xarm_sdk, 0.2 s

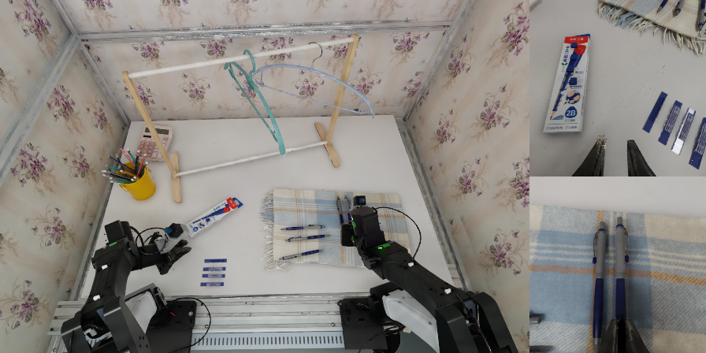R 248 -265 45, 67 -1 -74, 0 -100 1, 8. L 176 243 76, 43 -66 -62, -84 -55 0, 21. Camera -129 -7 923, 54 1 -84, -1 -100 -2
right.set_servo_cartesian([247.9, -265.3, 44.8, 178.9, -42.2, 0.6])
right.set_gripper_position(76)
left.set_servo_cartesian([175.8, 243.1, 76.1, 179.6, -51.8, -56.6])
left.set_gripper_position(192)

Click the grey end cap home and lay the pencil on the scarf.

right.set_servo_cartesian([250.6, -264.7, 47.9, 178.9, -42.8, 0.6])
right.set_gripper_position(0)
left.set_servo_cartesian([175.7, 243.1, 76.1, 179.4, -51.8, -56.4])
left.set_gripper_position(200)
